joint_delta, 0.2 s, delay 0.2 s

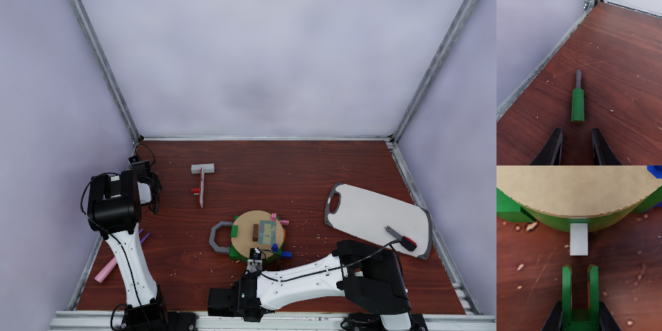R joints 86 115 74 -49 30 91, 101 49 34, 49 -2 -87, -7 -100 -2, 27. L joints 15 121 61 21 -12 -10, 490 470 20, 68 40 -62, 50 -86 -1, 31. Camera -155 47 862, 66 2 -75, 1 -100 -2

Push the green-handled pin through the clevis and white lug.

R500500500500500500473 L507530523528508508501
